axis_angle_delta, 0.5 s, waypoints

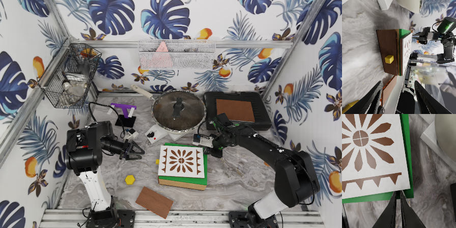R 280 -120 105, 6 41 -91, 98 -18 -2, 8. L 257 194 116, -15 -93 -33, -4 -33 94, 61. Camera -122 54 902, 62 0 -78, 0 -100 1

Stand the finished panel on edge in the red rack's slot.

right position: 3.2 5.0 -0.6; rotation: -0.17 -0.62 -0.77 0.7; gripper: 0.8
left rotation: 0.16 -0.99 -0.01 0.1; gripper: 6.0
